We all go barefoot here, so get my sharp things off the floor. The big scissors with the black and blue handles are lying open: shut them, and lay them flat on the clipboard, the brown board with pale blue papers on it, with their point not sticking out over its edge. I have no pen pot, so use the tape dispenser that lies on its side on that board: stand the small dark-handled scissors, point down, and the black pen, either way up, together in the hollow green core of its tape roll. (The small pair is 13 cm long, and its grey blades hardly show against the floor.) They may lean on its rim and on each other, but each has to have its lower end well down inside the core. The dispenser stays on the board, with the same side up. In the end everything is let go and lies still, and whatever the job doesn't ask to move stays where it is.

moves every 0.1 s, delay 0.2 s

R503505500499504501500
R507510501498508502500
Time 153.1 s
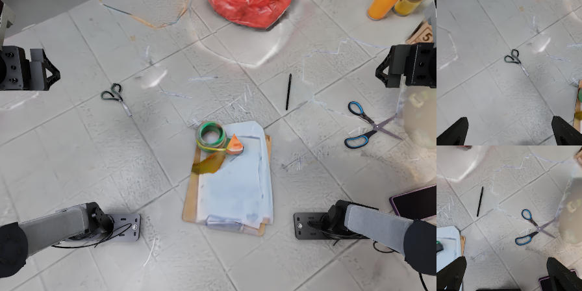C572 R588602319503588547600499496092 L409603319500588547600499500093

R515523502496519505500
R522533503494527507500
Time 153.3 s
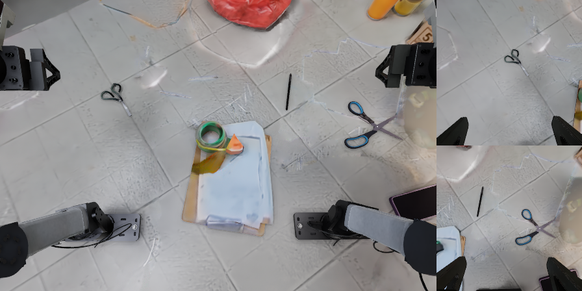C572 R588602319503588547600499496092 L409603319500588547600499500093

R531545501492538510500
R536551502490545512500
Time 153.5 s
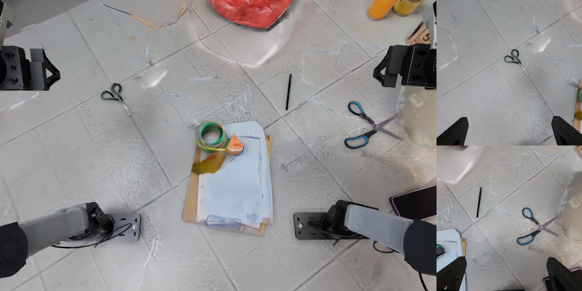C572 R590606320503589545599502488092 L409603319500588547600499500093

R538555501489550513500
R538556501489552513500
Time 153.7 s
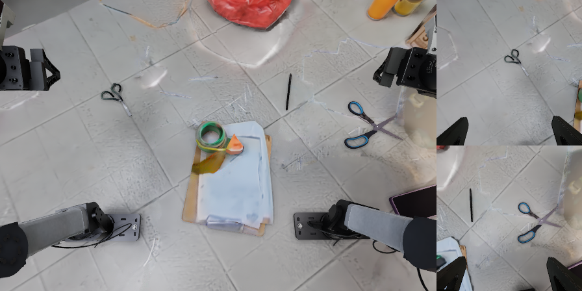C572 R594614321506592539595506470092 L409603319500588547600499500093

R536556500490553512500
R535556499490553512500
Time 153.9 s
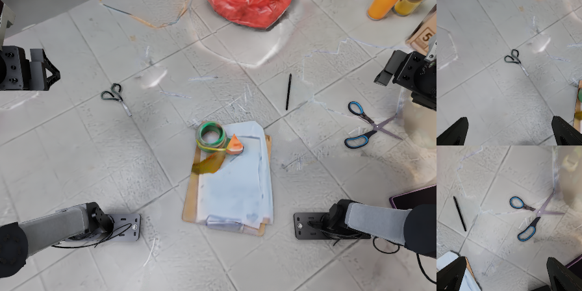C572 R600623322508595531584510447092 L409603319500588547600499500093

R532557499490553512500
R531559499489553512500
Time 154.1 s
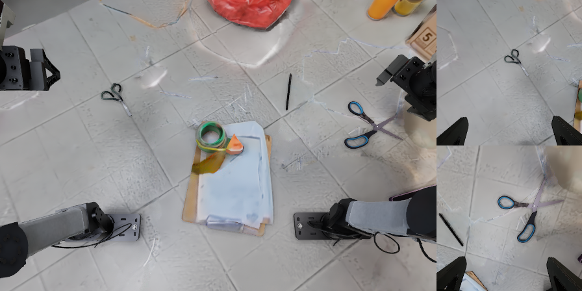C572 R605632322509597522567511426092 L409603319500588547600499500093

R525555498490549510500
R521550497491545509500
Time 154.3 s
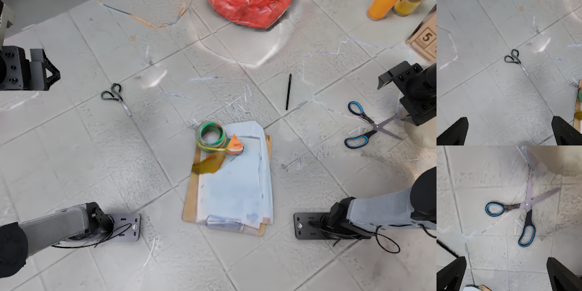C572 R611642323507599514544510411092 L409603319500588547600499500093

R514536496493535506500
R510526497495527505500
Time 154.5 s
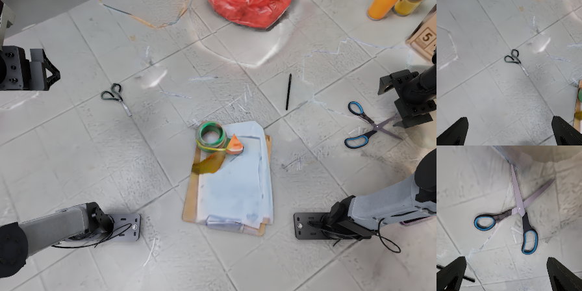C572 R614651323503600506521505402092 L409603319500588547600499500093

R505514498498517502500
R503507499499510501500
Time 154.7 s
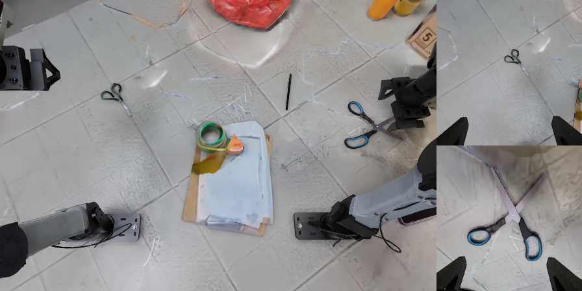C572 R617657323500600501504501400092 L409603319500588547600499500093

R501504499500506501500
R501504499500503501500
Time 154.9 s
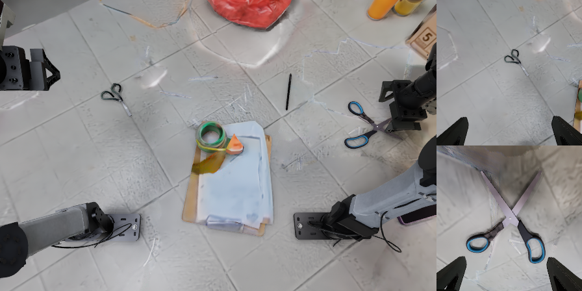C572 R617659323500600500496500400092 L409603319500588547600499500093

R501504499
R501504498
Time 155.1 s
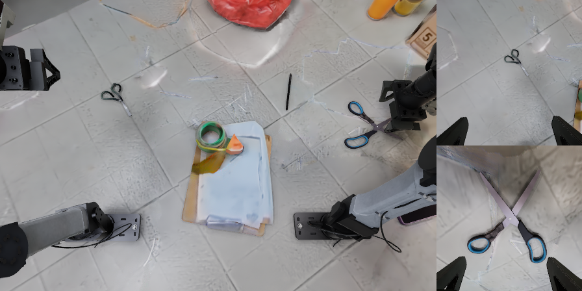C572 R617659323500600500494500400092 L409603319500588547600499500093

R501504498
R501503499
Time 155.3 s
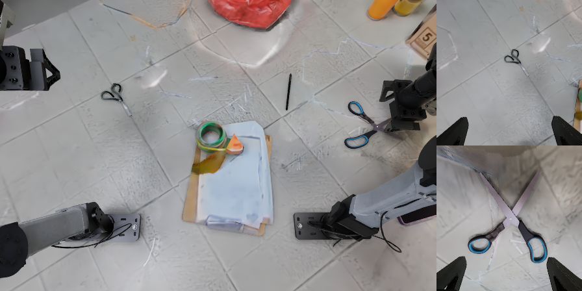C572 R617659323500600501493501400092 L409603319500588547600499500093

hold
hold
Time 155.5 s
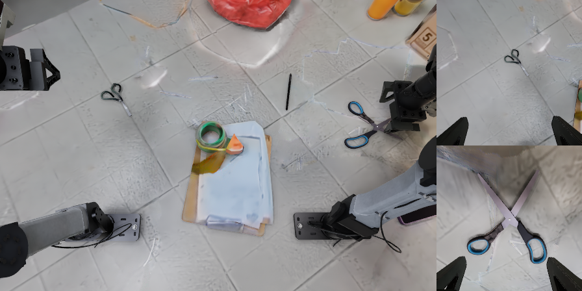C572 R617659323499600500493500400092 L409603319500588547600499500093

hold
hold
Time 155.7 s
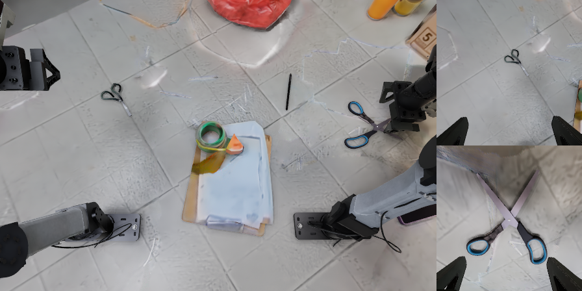C572 R618660322499600500492500400092 L409603319500588547600499500093

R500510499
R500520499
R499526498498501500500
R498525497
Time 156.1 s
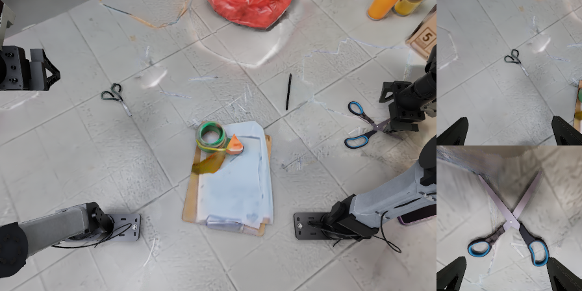C572 R618661323500600501492501400092 L409603319500588547600499500093

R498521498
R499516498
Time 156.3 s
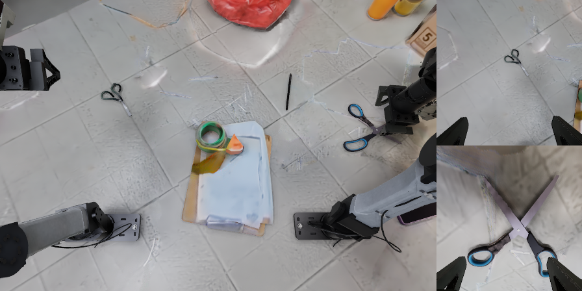C572 R618666323499600501492501400092 L409603319500588547600499500093

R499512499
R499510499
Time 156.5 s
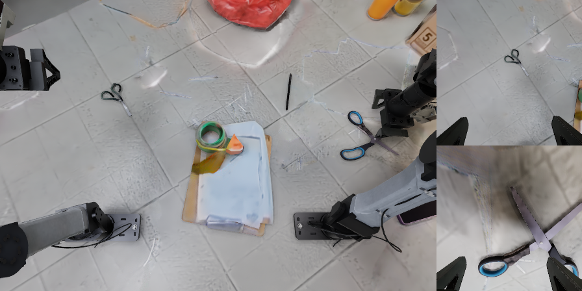C572 R618670323499600500491500400092 L409603319500588547600499500093

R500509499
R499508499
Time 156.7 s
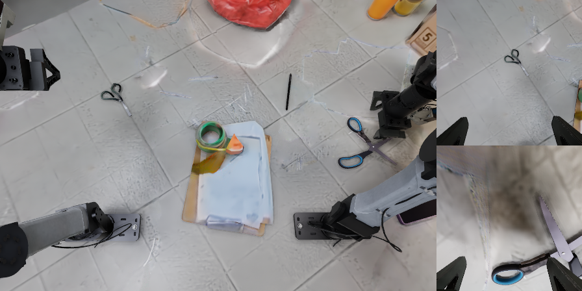C572 R618672322499600500491500400092 L409603319500588547600499500093

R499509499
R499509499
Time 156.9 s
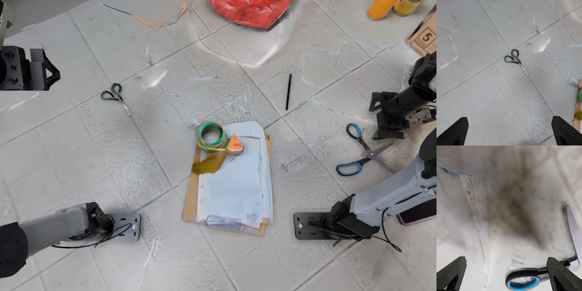C572 R618673323499600500491500400092 L409603319500588547600499500093

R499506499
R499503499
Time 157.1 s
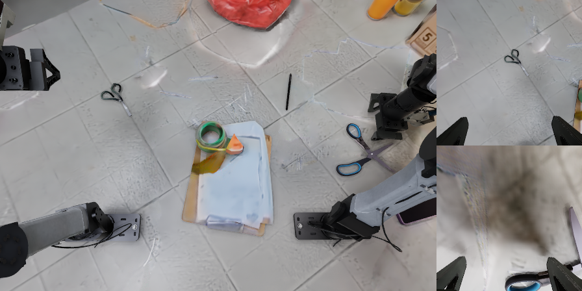C572 R618674322499600500491500400092 L409603319500588547600499500093

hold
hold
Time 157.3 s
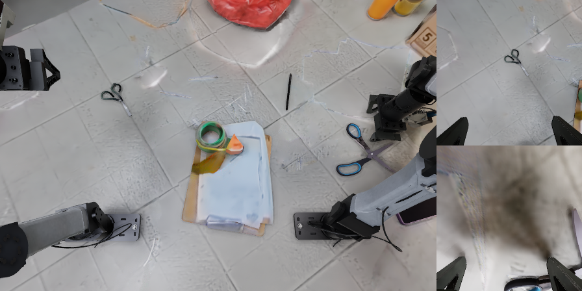C572 R617676322499600500491500400092 L409603319500588547600499500093

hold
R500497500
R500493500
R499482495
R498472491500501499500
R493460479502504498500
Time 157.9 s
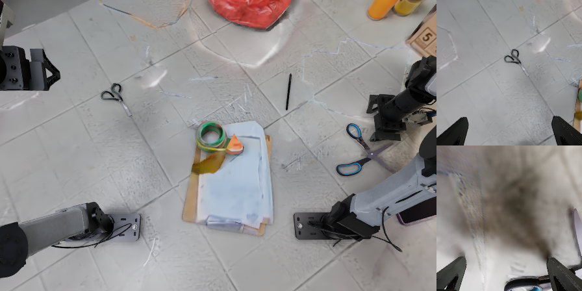C572 R617676322498600499491499400092 L409603319500588547600499500093

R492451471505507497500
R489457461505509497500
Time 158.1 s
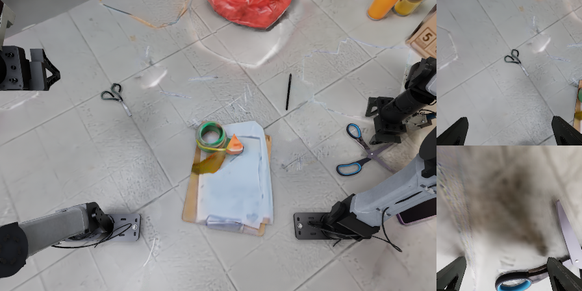C572 R616675319496600496491495401092 L409603319500588547600499500093

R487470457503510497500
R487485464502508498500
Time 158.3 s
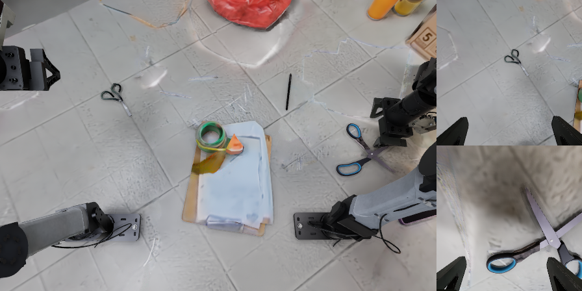C572 R614667313497600498487498401092 L409603319500588547600499500093

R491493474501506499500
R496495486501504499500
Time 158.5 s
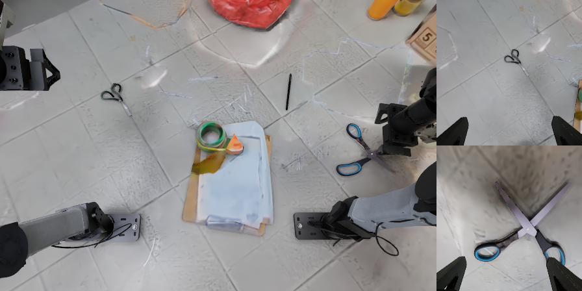C572 R611663306498600499482499402092 L409603319500588547600499500093

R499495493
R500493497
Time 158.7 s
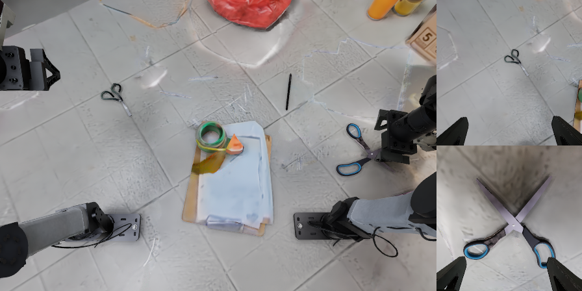C572 R610663303498600499480499402092 L409603319500588547600499500093

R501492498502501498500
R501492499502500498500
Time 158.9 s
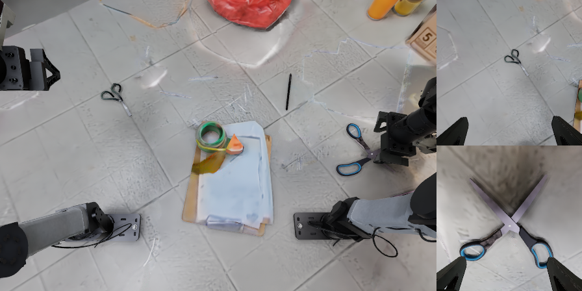C572 R610663301497600498478498402092 L409603319500588547600499500093

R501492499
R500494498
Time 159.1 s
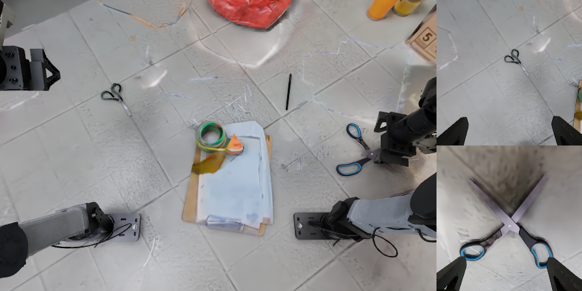C572 R610663301498600499478498402092 L409603319500588547600499500093

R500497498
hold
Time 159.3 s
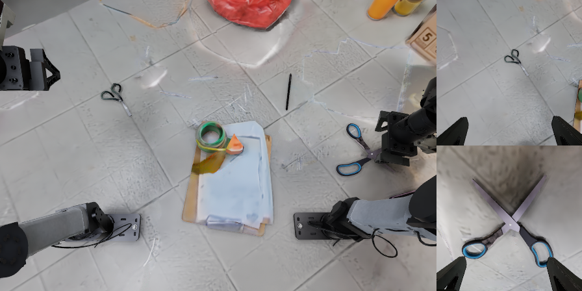C572 R610662301498600500478499402092 L409603319500588547600499500093

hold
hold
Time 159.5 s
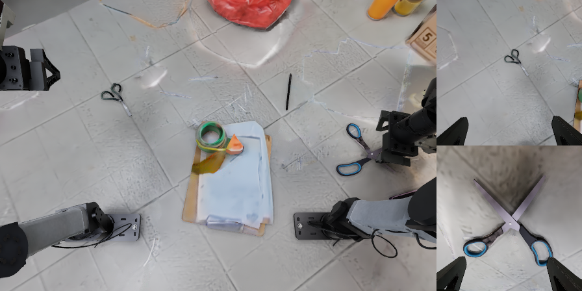C572 R610661301499600501478500402092 L409603319500588547600499500093

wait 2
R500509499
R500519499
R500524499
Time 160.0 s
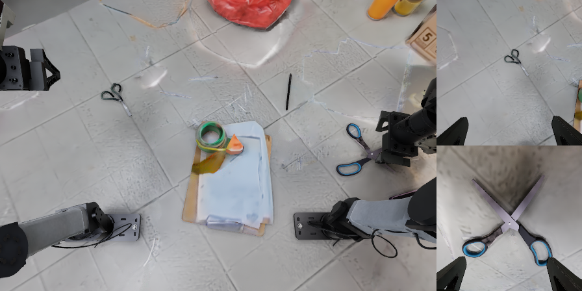C572 R610662301499600500478500402092 L409603319500588547600499500093

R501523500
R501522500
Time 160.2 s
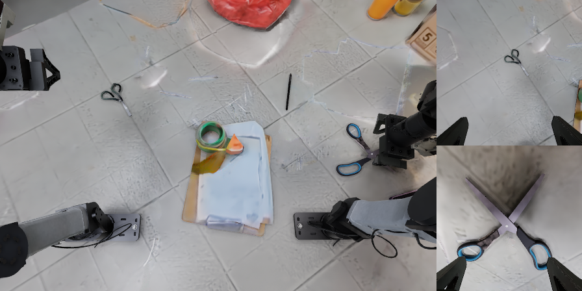C572 R609665300499600500478500402092 L409603319500588547600499500093

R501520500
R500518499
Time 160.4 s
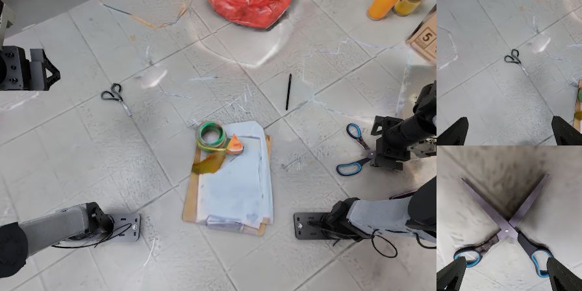C572 R609668300499600501478501402092 L409603319500588547600499500093

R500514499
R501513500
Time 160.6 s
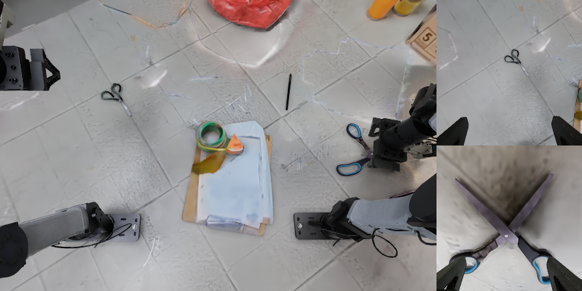C572 R609670300499600501478501402092 L409603319500588547600499500093

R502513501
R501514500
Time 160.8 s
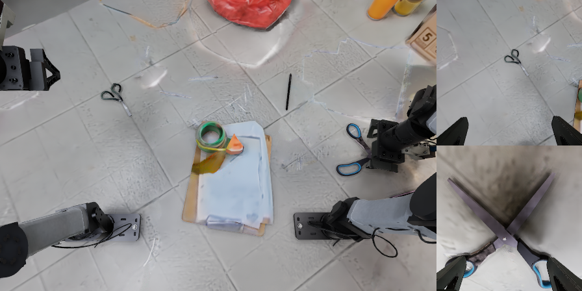C572 R609671300499600501478501402092 L409603319500588547600499500093

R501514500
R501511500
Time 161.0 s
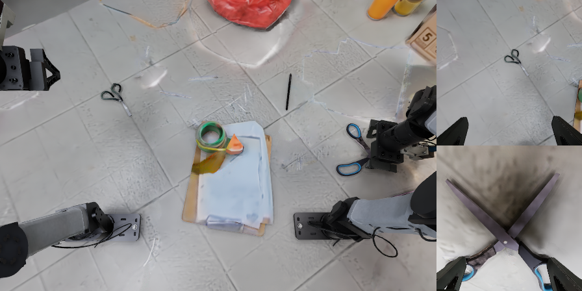C572 R609673300499600501478501402092 L409603319500588547600499500093

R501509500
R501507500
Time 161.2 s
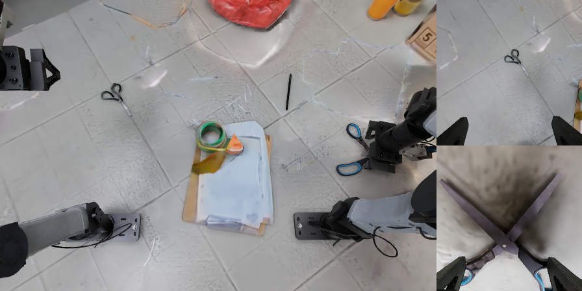C572 R609674300499600501478501402092 L409603319500588547600499500093

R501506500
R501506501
